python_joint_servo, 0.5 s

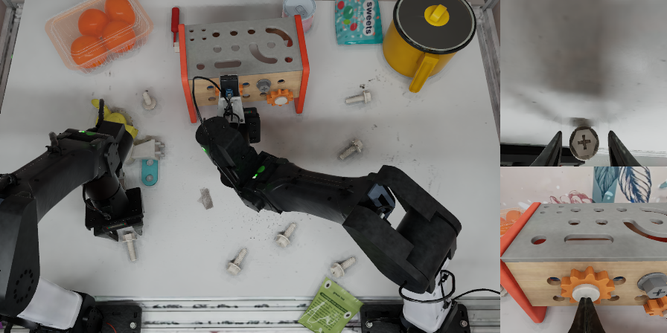R joints 53 118 69 21 43 20, 410 44 121, 93 10 -35, 10 -99 -1, 0. L joints -11 97 49 -62 9 -23, 172 244 24, -37 -9 -92, 24 -97 0, 43. Camera 12 10 876, 33 -1 -94, 0 -100 1
right.servo_j([0.924, 2.056, 1.209, 0.371, 0.759, 0.342])
right.gripper.move(0.000)
left.servo_j([-0.185, 1.688, 0.855, -1.082, 0.158, -0.401])
left.gripper.move(0.043)

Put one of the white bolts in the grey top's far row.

right.servo_j([0.943, 1.843, 1.136, 0.026, 0.665, 0.454])
right.gripper.move(0.012)
left.servo_j([-0.186, 1.678, 0.861, -1.096, 0.157, -0.400])
left.gripper.move(0.000)
